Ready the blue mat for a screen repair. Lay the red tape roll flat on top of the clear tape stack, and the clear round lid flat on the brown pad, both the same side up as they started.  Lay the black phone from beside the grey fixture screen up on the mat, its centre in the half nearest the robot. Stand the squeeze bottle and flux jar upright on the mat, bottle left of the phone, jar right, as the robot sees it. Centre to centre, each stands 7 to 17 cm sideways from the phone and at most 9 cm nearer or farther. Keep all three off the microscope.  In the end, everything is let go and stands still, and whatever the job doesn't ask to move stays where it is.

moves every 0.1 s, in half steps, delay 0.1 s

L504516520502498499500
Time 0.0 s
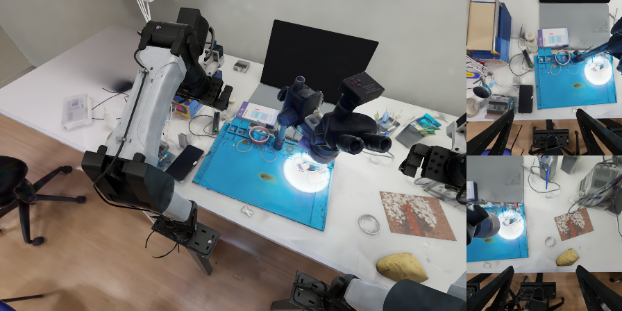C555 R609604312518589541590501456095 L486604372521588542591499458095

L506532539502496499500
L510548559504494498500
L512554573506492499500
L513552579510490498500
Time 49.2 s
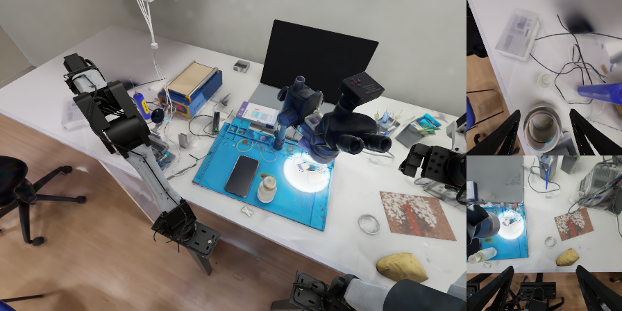C555 R609604312518589541590501456095 L379644406464582543576500564075

L467594545
L468594542
L477568532
L476554530
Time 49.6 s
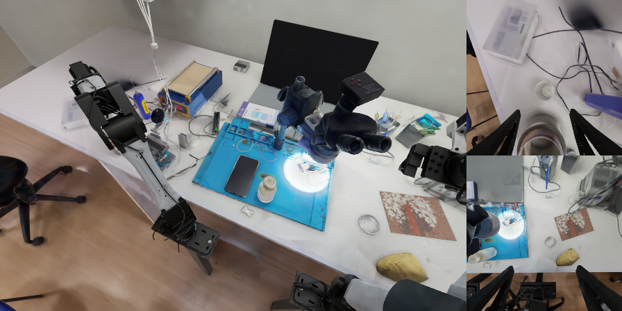C555 R609604312518589541590501456095 L376655411465584542577500564075

L478546529
L476550530
L482556523
L486558519
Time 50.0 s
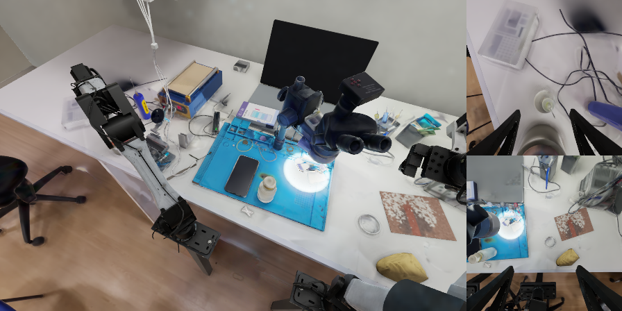C555 R609604312518589541590501456095 L373658415464582544577500564075

L488552516
L488548516
L488546516
L489548516
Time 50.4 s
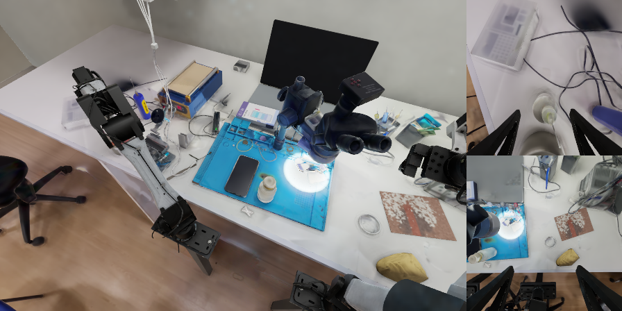C555 R609604312518589541590501456095 L372661416464583543577500564075

L489550514
L491546510
L495542509
L494536507
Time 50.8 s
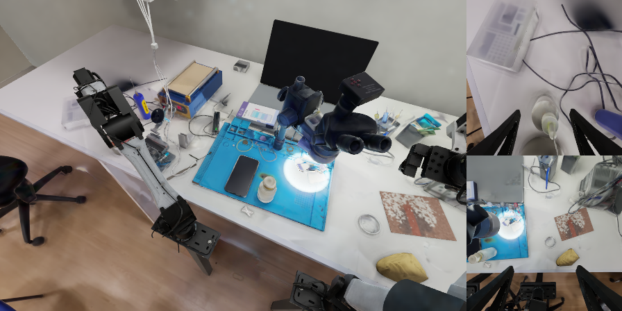C555 R609604312518589541590501456095 L371663417464583544577500564075

L494536507
L496536506
L496538506
L497534503
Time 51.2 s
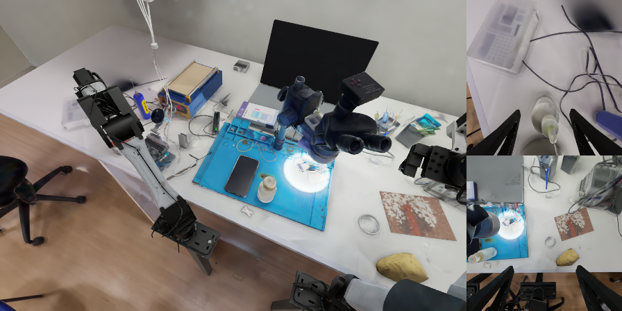C555 R609604312518589541590501456095 L370664418464582544577500564075

L499522503
L499504503
L499492503
L499492503
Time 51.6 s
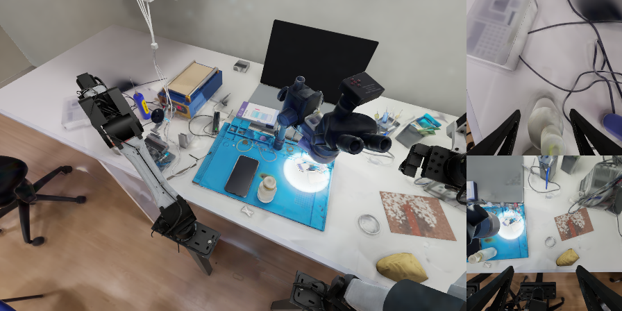C555 R609604312518589541590501456095 L370668418465584542577500564075

L500494500
L500494500
L500496500
L500496500
L500496500
L500496500
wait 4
L502498499500502500460
L502498499500502500460
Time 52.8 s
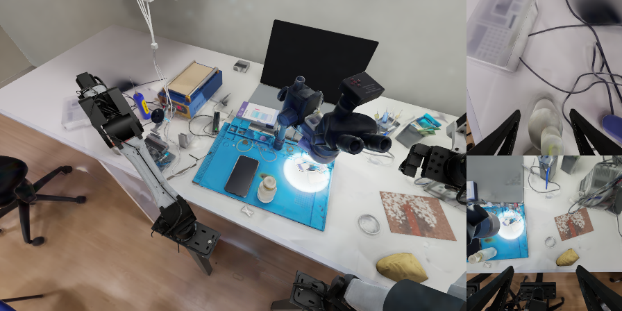C555 R609604312518589541590501456095 L370668418465583543577499564066

L501498497500502500460
L501498497500502500460
L501498497500500500460
L501498497500500500461
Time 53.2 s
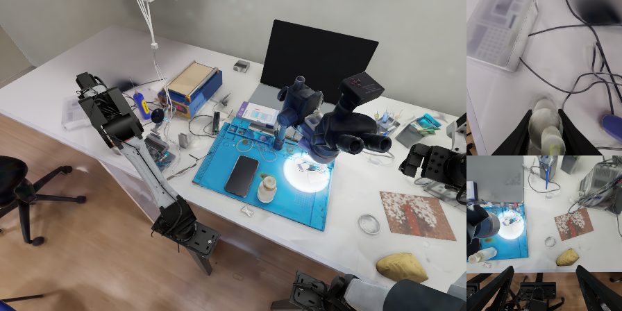C555 R609604312518589541590501456095 L370668418465583543577499564040

hold
L501474497
L501448497
L504404494
L504362494
L520342476
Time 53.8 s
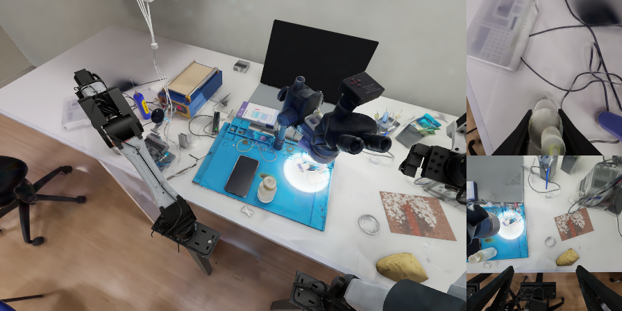C555 R609604312518589541590501456095 L370663418466584542577499564040

L541342454502502504490
L562394432
L570444426
L574492424494504496490
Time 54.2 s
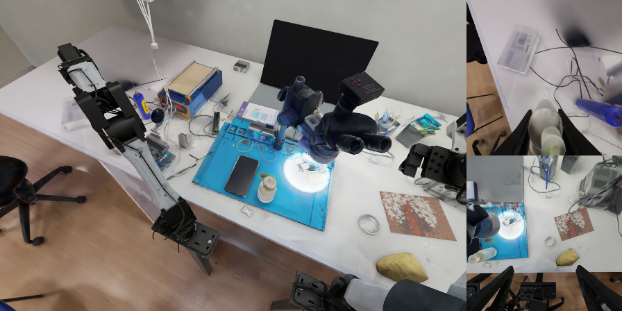C555 R609604312518589541590501456095 L375639412463581545577499564040

L549510452494504496490
L541504460
L542490462504504505490
L557488447504504505490
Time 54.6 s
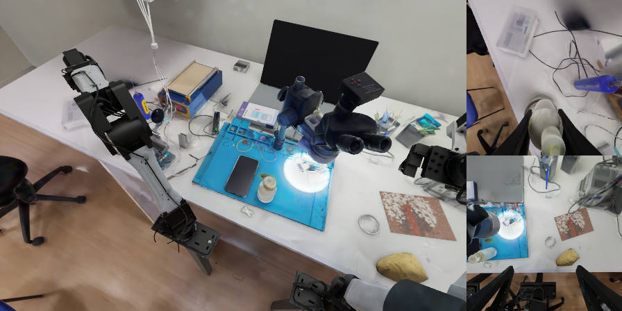C555 R609604312518589541590501456095 L385641402466585541577500564040

L542478462507504506490
L538474466510504507490
L540482463507504506490
L556494449503504503490
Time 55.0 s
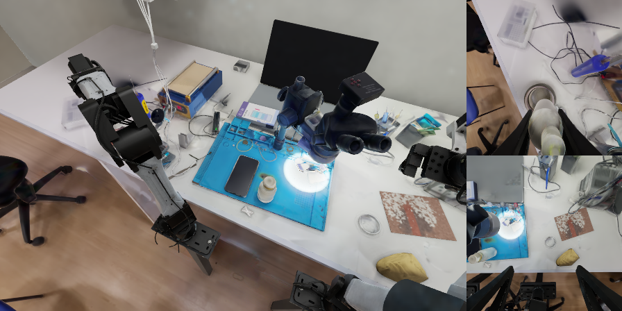C555 R609604312518589541590501456095 L393639393466584542578500563040

L543492464
L545490467504506505490
L549494463503506503490
L563502450503508501490
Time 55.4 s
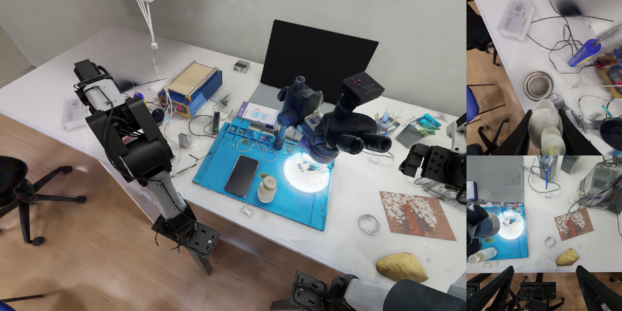C555 R609604312518589541590501456095 L401637386466583544579500561040

L549498463503508501490
L553496470503510501490
L561502471500514500490
L580510463497518499490
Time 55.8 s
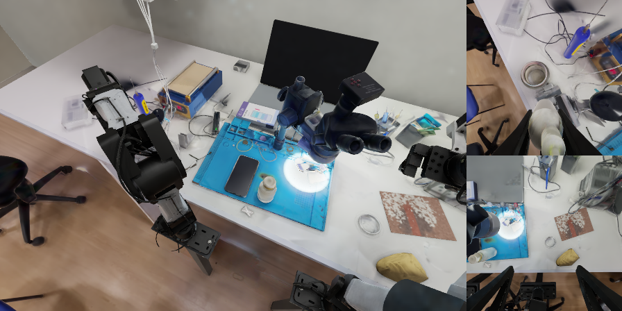C555 R609604312518589541590501456095 L410636379467582547581500559040

L561508469497514499490
L563506475499516498490
L569510478497520499490
L587516475497524497490
